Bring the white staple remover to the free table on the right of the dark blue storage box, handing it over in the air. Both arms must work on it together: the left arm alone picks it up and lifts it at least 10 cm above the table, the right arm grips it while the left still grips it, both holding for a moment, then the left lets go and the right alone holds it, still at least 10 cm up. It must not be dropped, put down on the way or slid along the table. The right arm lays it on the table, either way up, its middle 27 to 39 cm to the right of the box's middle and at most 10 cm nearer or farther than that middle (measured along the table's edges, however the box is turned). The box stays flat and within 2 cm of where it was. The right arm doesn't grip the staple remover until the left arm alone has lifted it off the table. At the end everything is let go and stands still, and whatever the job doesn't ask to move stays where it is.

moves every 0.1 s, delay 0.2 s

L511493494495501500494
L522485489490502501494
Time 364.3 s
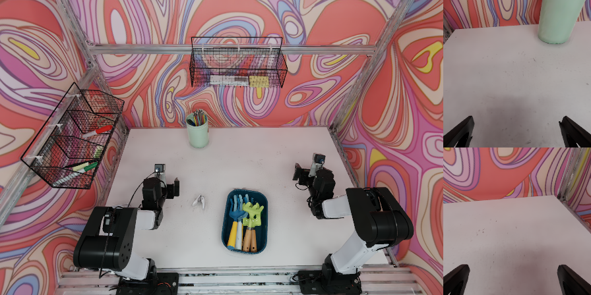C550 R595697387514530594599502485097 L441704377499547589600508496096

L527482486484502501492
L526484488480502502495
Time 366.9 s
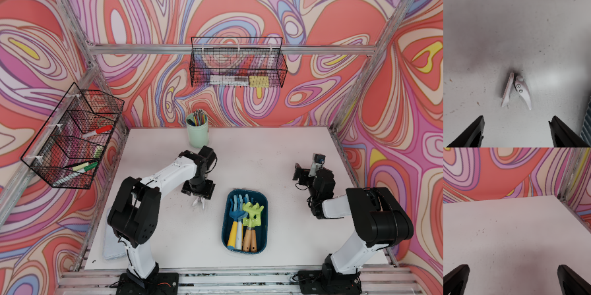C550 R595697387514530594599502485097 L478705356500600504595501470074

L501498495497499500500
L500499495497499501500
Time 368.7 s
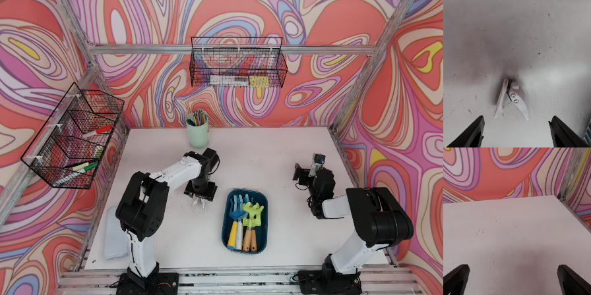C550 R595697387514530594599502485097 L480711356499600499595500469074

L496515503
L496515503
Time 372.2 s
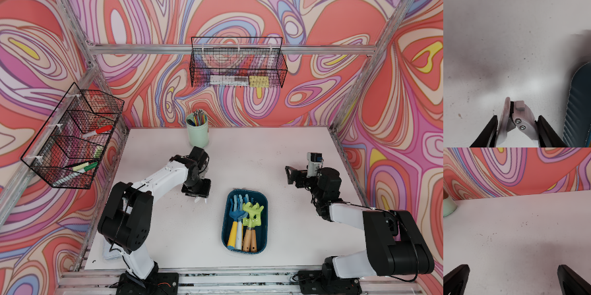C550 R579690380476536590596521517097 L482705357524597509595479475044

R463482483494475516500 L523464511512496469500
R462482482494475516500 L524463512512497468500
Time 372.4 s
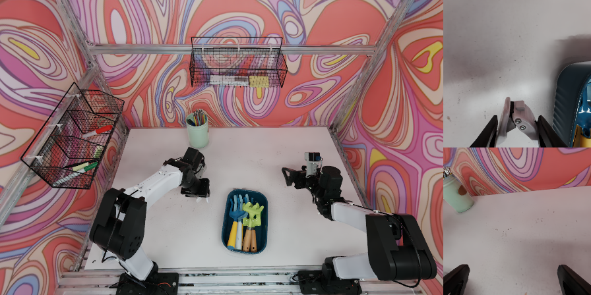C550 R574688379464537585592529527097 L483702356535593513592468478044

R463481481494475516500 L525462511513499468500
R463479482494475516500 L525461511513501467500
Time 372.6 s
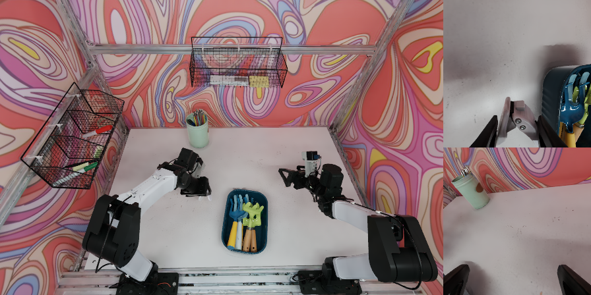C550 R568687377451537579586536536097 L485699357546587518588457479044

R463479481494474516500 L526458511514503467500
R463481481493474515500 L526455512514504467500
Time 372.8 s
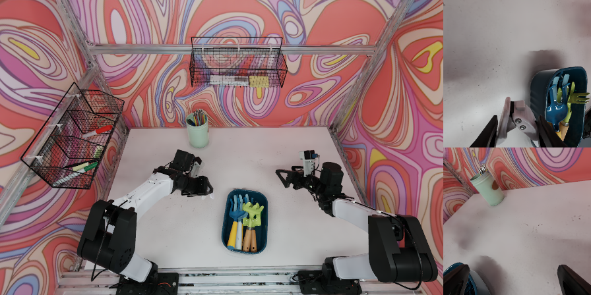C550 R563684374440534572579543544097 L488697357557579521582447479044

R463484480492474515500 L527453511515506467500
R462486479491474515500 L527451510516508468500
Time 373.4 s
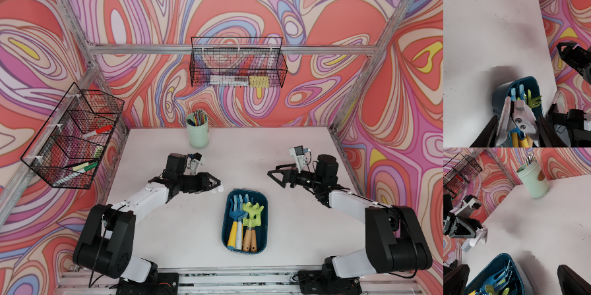C550 R548677368414524544549562562097 L498686360584547525554422468044

R465479481495474516500 L526456504517518474500
R467479483496475515500 L525455502518519476500
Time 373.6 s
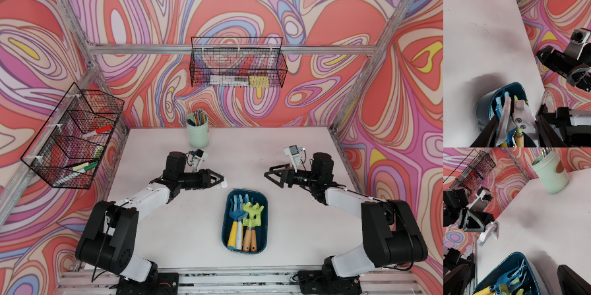C550 R543676366408519533537567564097 L501682362591535523541417462044

R477481487498481512500 L519460500516516482500
R480482490500487508500 L516461499516514485500
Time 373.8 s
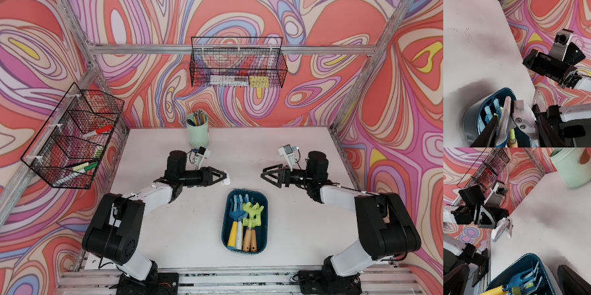C550 R538674363403513521524572565097 L505679364595524519529415457044

R482483492501491506500 L514461499516512488500
R481486494502493504500 L514464499514510490500
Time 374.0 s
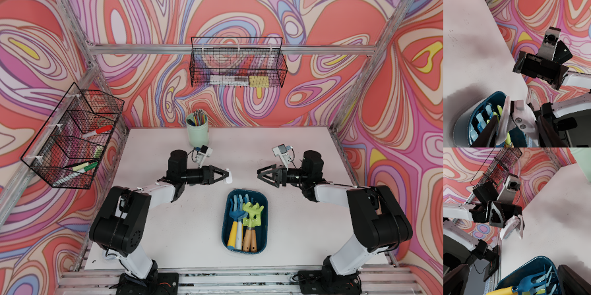C550 R534673362401508512514575565097 L507677364598516513520414453044

R483490496501494503500 L512470499512509492500
R486493498500496503500 L510474499511507493500
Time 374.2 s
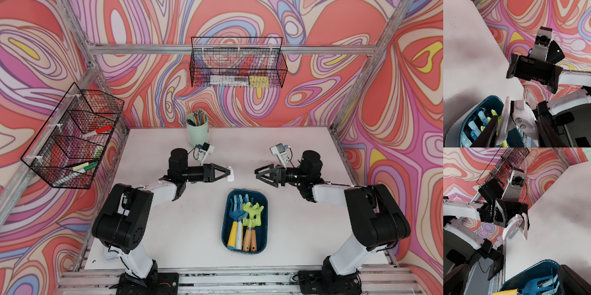C550 R531671360400505508509575566097 L509674364599511510514416448044

R488494499500497502500 L508477500510506494500
R489495499500497502500 L508479500509506495500
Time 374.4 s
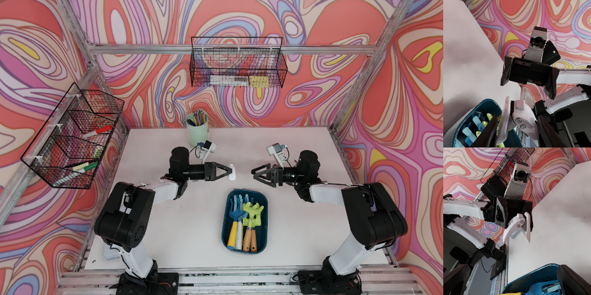C550 R528670359400504505506575566097 L510671364599508507510417446044

R489494500 L508479500509506495500
R489495501 L508480500509506495500
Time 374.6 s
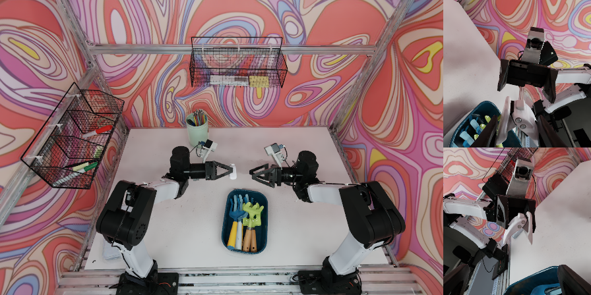C550 R527669359400503504504575566097 L511670364600506505508417444044

R491496502500499501500 L506482499508505496500
R494498503 L505484498508504496500
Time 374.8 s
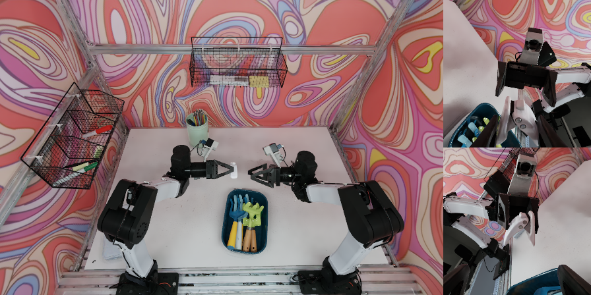C550 R525669358400502502503575566097 L512669365600505503506418443044

R497498504 L504484498507503497500
R498499504 L503485499507502497500
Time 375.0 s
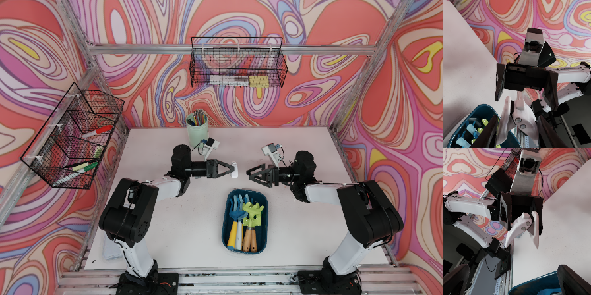C550 R524668358400502501502575566097 L513669365600504502505418443044

R498499503 L503486499507502497500
R498499503 L503486500507502497500
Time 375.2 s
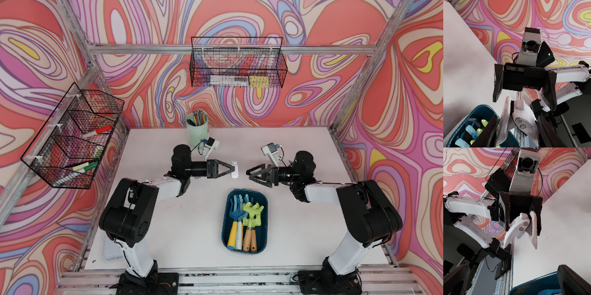C550 R524668358400501501502576565097 L513669365600504502504419442044

R498499503 L503486500507502497500
R498499502 L502488500505502498500
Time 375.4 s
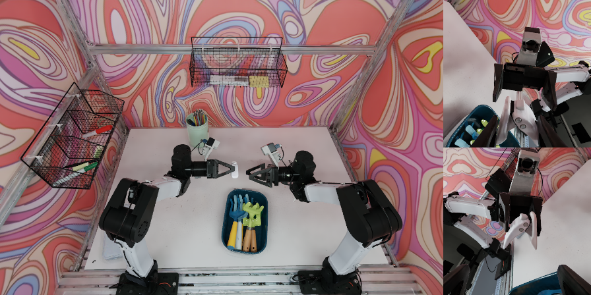C550 R524668358400501501501576565097 L513668365600503502504419442044

L501492500504501499500
L500497499
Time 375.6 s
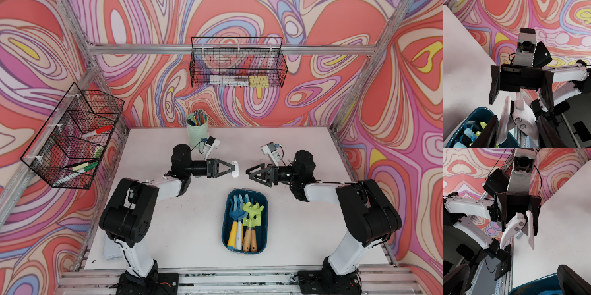C550 R524668358400501501502575566097 L513666365600502501502421439044

hold
hold
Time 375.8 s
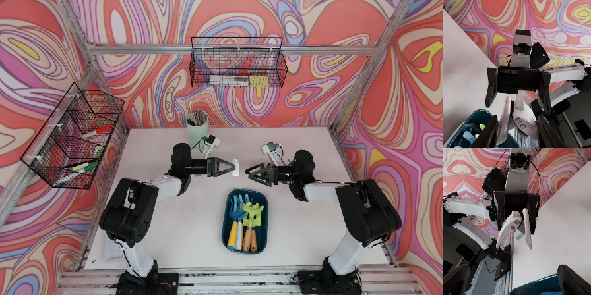C550 R524668359400501501502575566097 L514665365600501500501422438044

R492500501
R486499501
R483499502
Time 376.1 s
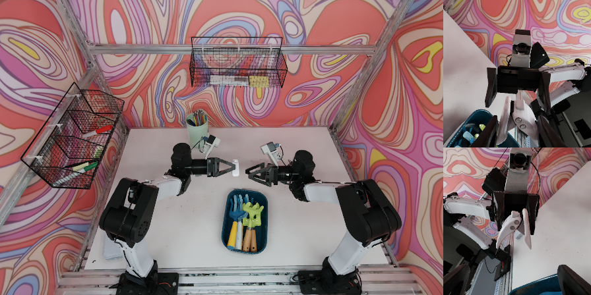C550 R523668359400501501502575566097 L514665365600501500501422438044

R485500502
R488501503
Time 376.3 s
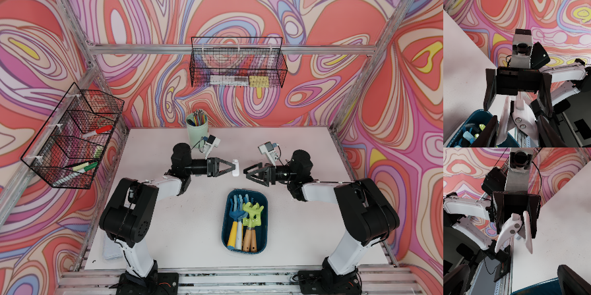C550 R521668359400501500501575566097 L514665365600501500501422438044

R490501503
R491501502
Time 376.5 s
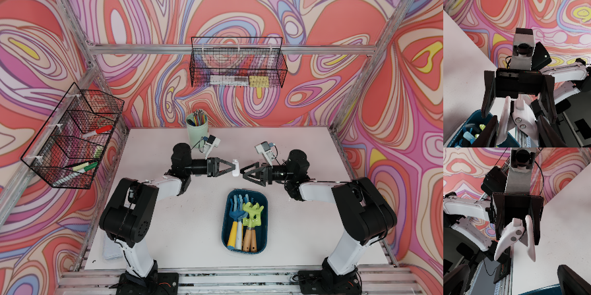C550 R519667359400501500501575566097 L514665365600501500501422437044

R492501502
R492501502
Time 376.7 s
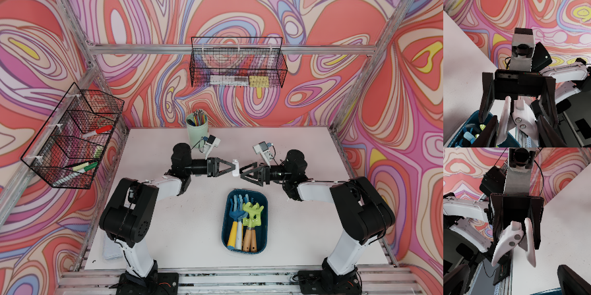C550 R516667359400501500501575566097 L514665365600501500501422437044

R494501502
R495501501
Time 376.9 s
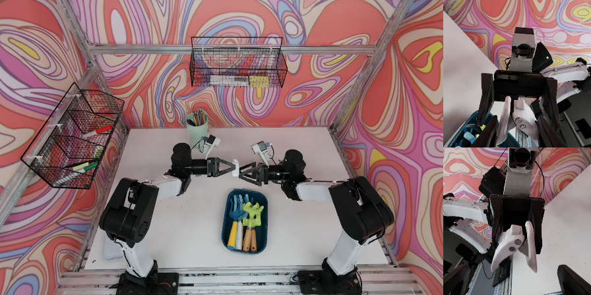C550 R515667359400501501501575567097 L514665365600501500501422437044

R498502501499501500494
R499502501499500500494
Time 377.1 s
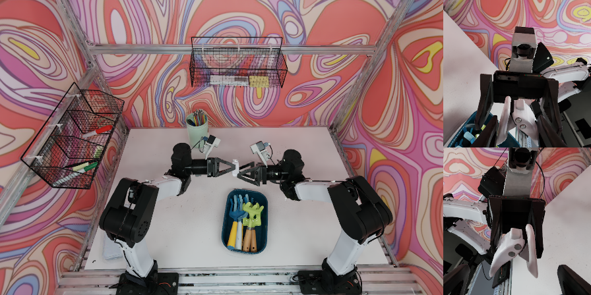C550 R514667359400501501501575567097 L514665365600501500501422437044

R500502501499500500488
R500501500500500500488
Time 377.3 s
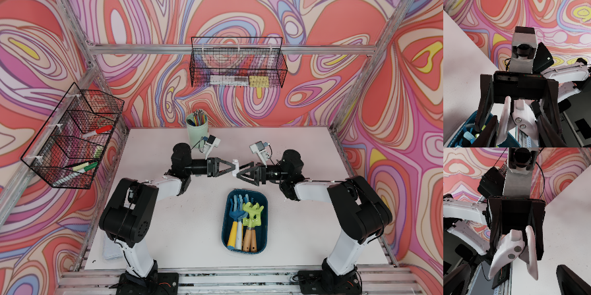C550 R513667359400501501501575566093 L514665365600501500501422437044

R500499500500500500488
R501499500500500500488
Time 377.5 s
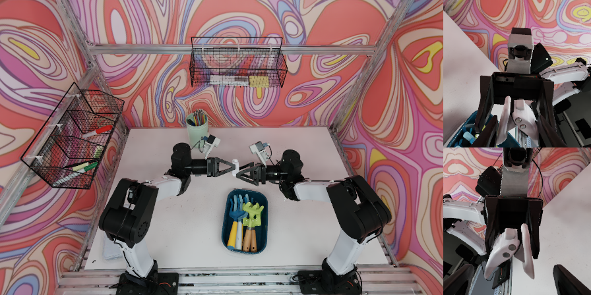C550 R513668359400501501501575566085 L514665364600501500501422437044

R501499500500500500488
R500499500500500500488
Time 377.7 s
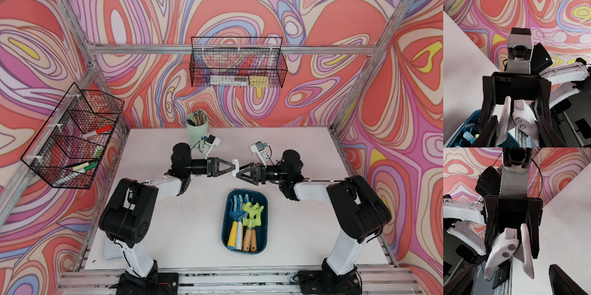C550 R513668359400501501501575566076 L514665364600501500501422437044

R500499500500500500488
R500499500500500500488
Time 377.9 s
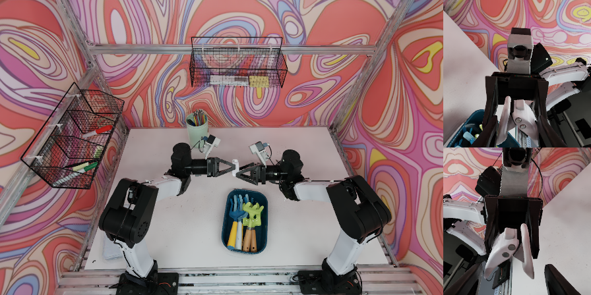C550 R513668359400501501501575566069 L514665364600501500501422437044

R500499500500500500488
R500499500500500500488
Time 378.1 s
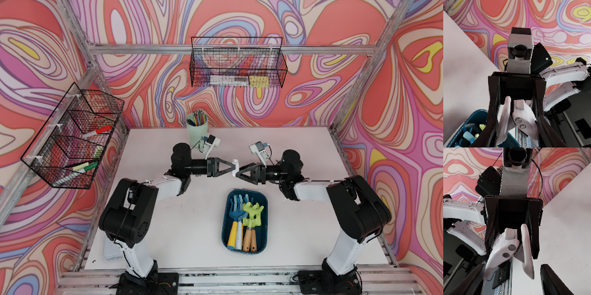C550 R513668359400501501501575566058 L514665364600501500501422437044

R501500500500501500488
R500500500500501500488
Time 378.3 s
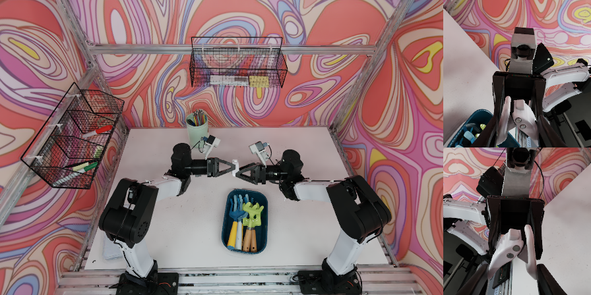C550 R513668359400501501501575566051 L514665365600502501502422438044

R500500500500501500494
R501500500500501500494
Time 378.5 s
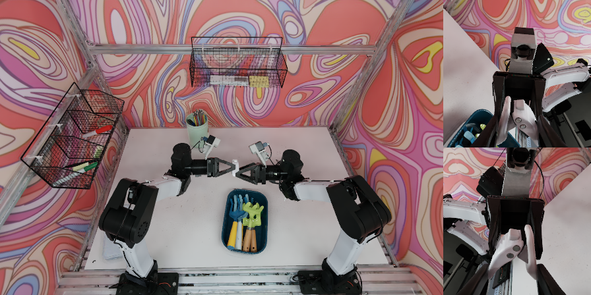C550 R513668359400501501501575566050 L514665365600502501502422438044

R501500500500501500494
R501500500500501500504
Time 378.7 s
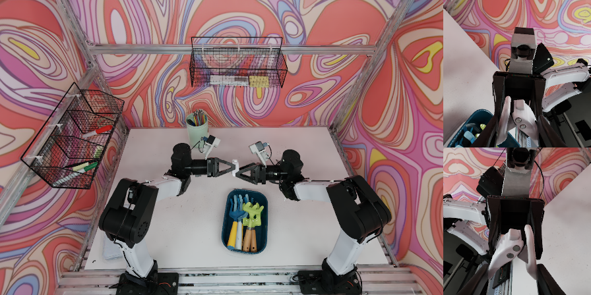C550 R513668359400501501501575566050 L514665365600502501502422438044

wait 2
L500499499500501499538
L500499499500501499538
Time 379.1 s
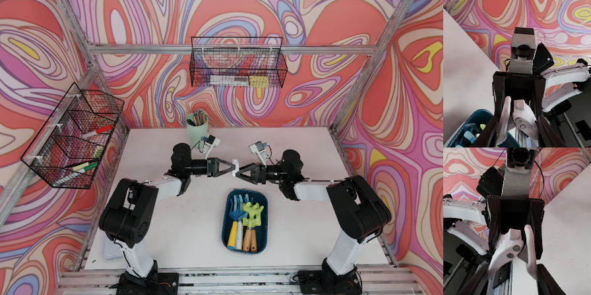C550 R513668359400501501501575566050 L514665365600502501502422438044

L500500500500500499523
R500499497 L500502502
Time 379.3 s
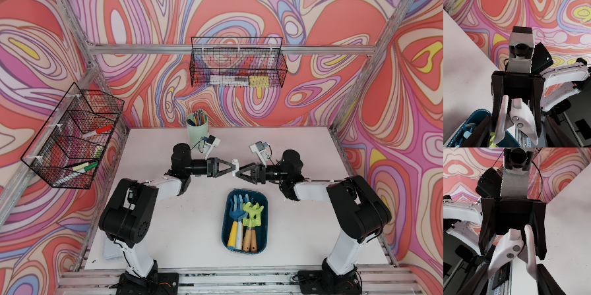C550 R513668360400501502502575566050 L514665364600501500501422437069

R500499497 L500503503
R500498497 L500504503
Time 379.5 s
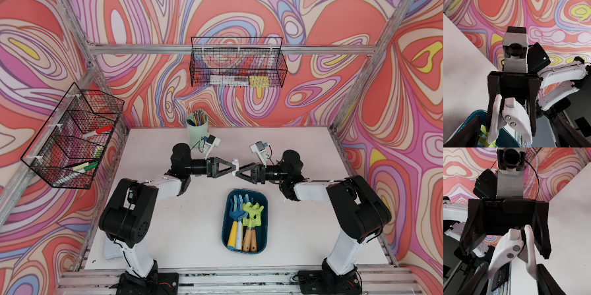C550 R513668360400501503503576565050 L514664364600500499500423436081

R500498497 L501504502
R500499498 L500505502
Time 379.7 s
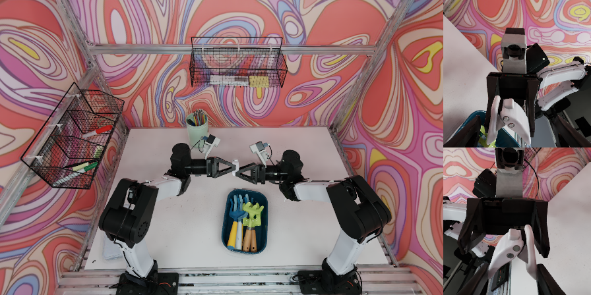C550 R513668360400501503503576565050 L514664364600500499499423436081

R500499498 L500504502
R500499498 L500503502
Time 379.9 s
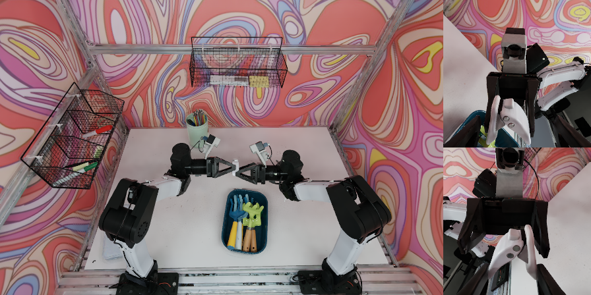C550 R513668360400501503503576565050 L514664364600500499499423436081

R500499499 L500503503
L500503502
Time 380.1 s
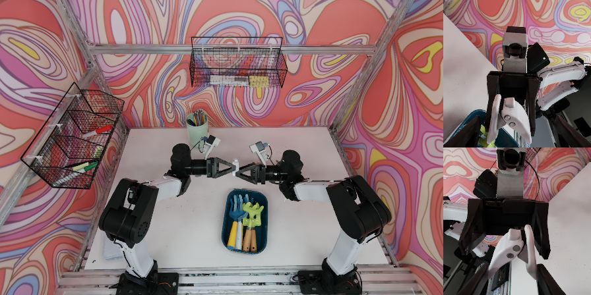C550 R513668360400501503503576565050 L514664364600500499499423437081

L500502502
L500502501
